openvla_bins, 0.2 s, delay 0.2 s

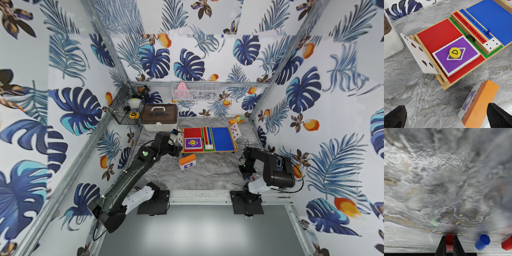R 394 365 848, 1 86 50, 100 -2 2, 9. L -103 108 721, 37 -6 93, 86 40 -32, 89. Camera 899, 1 -63 -78

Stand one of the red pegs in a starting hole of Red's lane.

102 89 132 181 114 132 0 128 128 128 128 128 128 250
